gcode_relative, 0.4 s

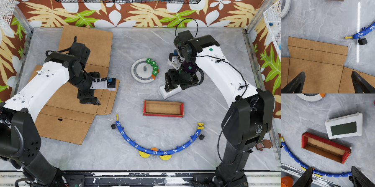R 346 -143 128, -10 22 -97, 22 -95 -23, 67. L 329 160 110, -1 -34 -94, -100 3 0, 75. Camera -4 -2 854, 41 -1 -91, -1 -100 0

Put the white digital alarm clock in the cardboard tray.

T1 G91 G1 X25.7 Y2.1 Z-22.1 A-5.2 B-3.7 C5.4 S92.4
T2 G91 G1 X0.0 Y0.0 Z0.0 A0.0 B0.0 C0.0 S75.1
